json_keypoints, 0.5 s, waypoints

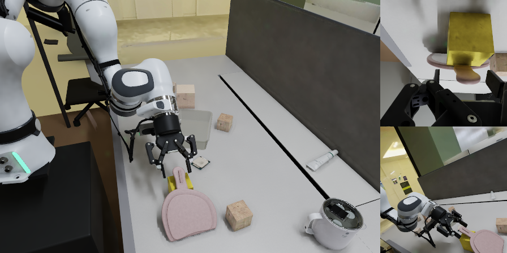R 398 -185 92, -1 -78 -63, 100 0 -2, 70. Camera 283 -641 607, 25 76 -60, 95 -31 1
{"arm": {"points": [399.4, -92.2, 167.4, 352.8, -185.3, 92.8, 442.6, -185.2, 90.6]}}

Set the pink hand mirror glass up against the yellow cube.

{"arm": {"points": [402.6, -90.4, 166.5, 356.5, -183.5, 91.4, 446.5, -184.3, 91.2]}}
